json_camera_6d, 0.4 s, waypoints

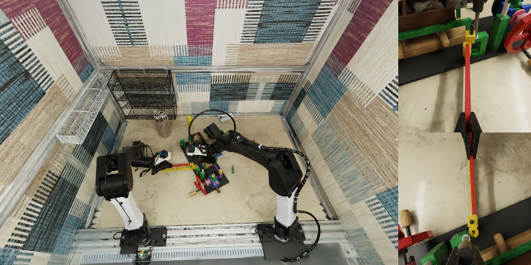R -3 144 858, -60 54 59, -9 -78 62, 14. L -156 178 896, 85 24 47, 12 78 -61, 6. Camera 889, 0 -63 -78
{"right": {"position": [-0.003, 0.144, 0.858], "rotation": [-0.793, -0.321, -0.519, -0.089, -0.781, 0.618], "gripper": 0.014}, "left": {"position": [-0.156, 0.178, 0.896], "rotation": [0.513, -0.574, -0.638, 0.116, 0.783, -0.611], "gripper": 0.006}}

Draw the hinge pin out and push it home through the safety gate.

{"right": {"position": [-0.003, 0.144, 0.858], "rotation": [-0.793, -0.320, -0.519, -0.089, -0.781, 0.619], "gripper": 0.000}, "left": {"position": [-0.153, 0.178, 0.893], "rotation": [0.507, -0.581, -0.637, 0.111, 0.776, -0.620], "gripper": 0.000}}
